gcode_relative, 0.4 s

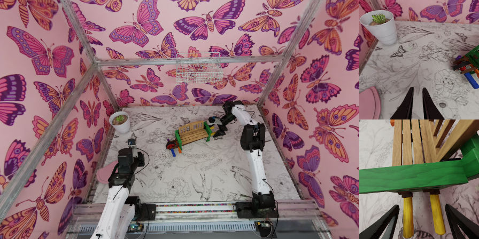R 461 -146 50, -19 65 -74, 97 25 -2, 84. L 267 306 132, 81 0 -58, 1 -100 1, 19. Camera -125 71 887, 64 0 -77, -2 -100 -2

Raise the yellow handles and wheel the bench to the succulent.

T1 G91 G1 X0.4 Y0.0 Z0.4 A0.1 B0.2 C0.2 S73.4
T2 G91 G1 X0.0 Y0.0 Z0.0 A0.0 B0.0 C0.0 S18.6
